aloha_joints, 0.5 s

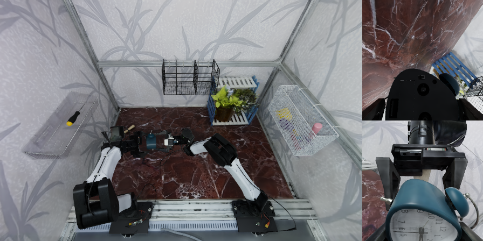R joints 44 145 87 73 -55 -26, 320 201 147, -17 97 15, 79 4 61, 79. L joints 11 71 46 -32 41 -85, 306 249 156, 52 -57 -63, 80 8 59, 92. Camera -140 54 874, 65 0 -76, -1 -100 -1
[0.194, 1.244, 0.796, -0.554, 0.722, -1.480, 1.00, 0.776, 2.539, 1.521, 1.270, -0.961, -0.445, 0.86]

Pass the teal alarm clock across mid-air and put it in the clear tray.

[0.183, 1.263, 0.793, -0.532, 0.695, -1.490, 0.55, 0.774, 2.539, 1.520, 1.271, -0.962, -0.444, 0.42]
